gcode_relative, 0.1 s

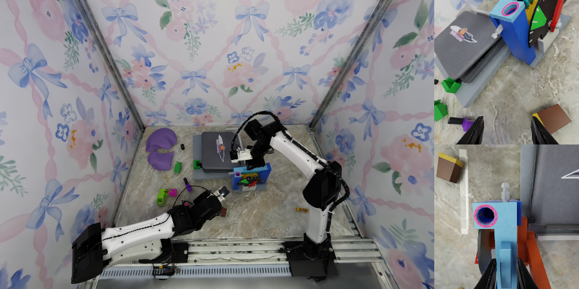R 324 -67 179, -4 25 -97, 100 7 -3, 23. L 193 96 143, 72 -33 -61, -64 -66 -39, 51. Camera -116 85 900, 62 -1 -78, -1 -100 0

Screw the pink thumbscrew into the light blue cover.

T1 G91 G1 X-1.5 Y-4.2 Z2.6 A0.1 B-0.1 C-0.4 S22.9
T2 G91 G1 X1.1 Y10.8 Z-4.9 A7.2 B4.2 C-0.8 S52.1
